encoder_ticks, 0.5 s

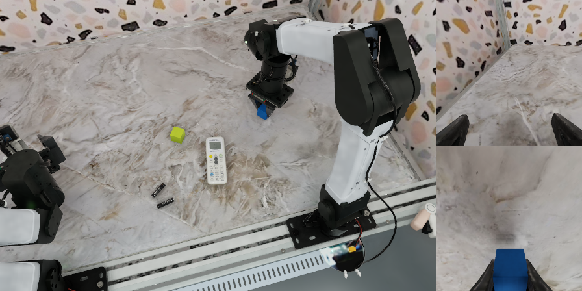R joints 9 107 74 -60 -1 63, 320 -247 42, -3 2 -100, -81 -59 1, 29. L joints -10 83 6 60 -37 -2, 314 351 101, 86 46 -21, 44 -89 -14, 94. Camera -126 -4 698, 49 -12 -86, -25 -97 0
2156,3261,2891,1368,2038,2770,29,1930,2988,2119,2733,1623,2030,94

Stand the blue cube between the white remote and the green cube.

2157,3233,2916,1322,2038,2772,23,1930,2988,2119,2733,1623,2030,94
